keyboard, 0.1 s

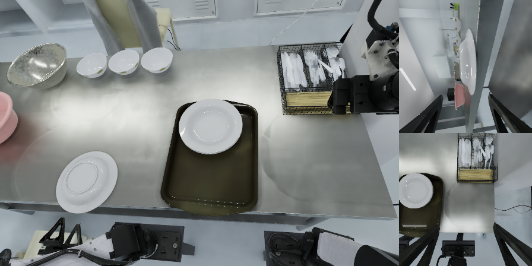R 273 397 282, 3 88 48, 100 0 -7, 90. L -507 684 94, 0 12 99, 0 99 -12, 75. Camera 713, -11 86 50, 99 13 0

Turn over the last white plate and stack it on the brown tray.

L> f4 w3 i1 x13
